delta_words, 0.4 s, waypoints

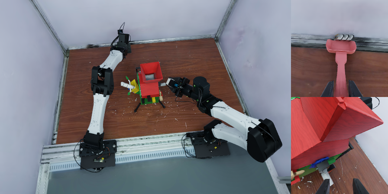R 114 752 480, -72 27 63, 43 -54 72, 29. L -174 865 841, -14 63 76, 99 2 17, 18. Camera 936, -2 89 46, 100 2 0

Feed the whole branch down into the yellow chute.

R tipaway 0 close 1 L left 14 up 4 away 4 tipaway 1 ccw 1 close 18
